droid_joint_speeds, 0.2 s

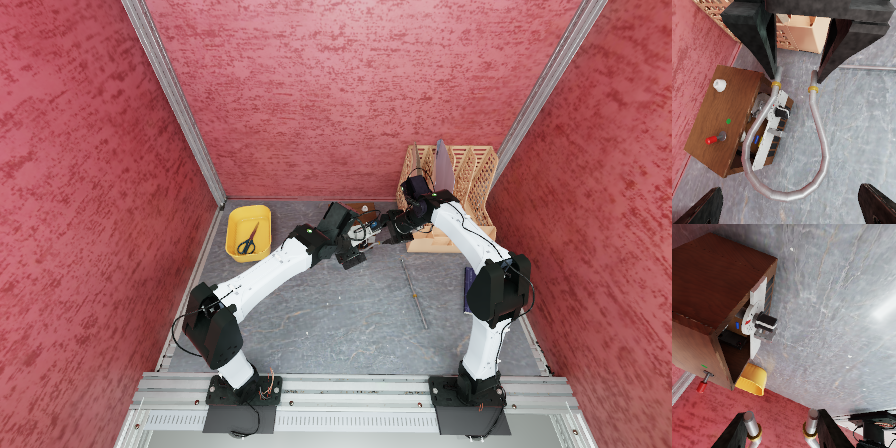R joints 19 113 106 -62 -26 92, 408 -91 191, 18 52 -84, -89 -27 -36, 46. L joints -41 95 86 -39 -3 31, 351 9 236, 55 -41 -73, -82 -42 -38, 92. Camera -119 63 891, 63 -1 -77, 0 -100 1

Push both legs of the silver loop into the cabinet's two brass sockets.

[0.00, 0.01, 0.03, -0.02, 0.00, 0.00, 1.00, 0.00, 0.00, 0.00, 0.00, 0.00, 0.00, 0.00]
